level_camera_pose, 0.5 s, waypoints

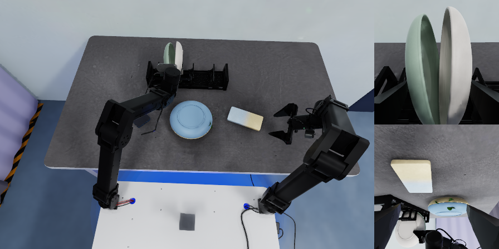R 368 770 400, -65 71 27, -39 0 -92, 91. L -58 745 671, 4 33 94, 100 -2 -3, 82. Camera 882, 1 89 46, 100 -1 0
R592692350435571527461500408091 L486686418504533594600498497082

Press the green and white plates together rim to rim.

R592693350435571527461500408092 L487687418502534594600505497071
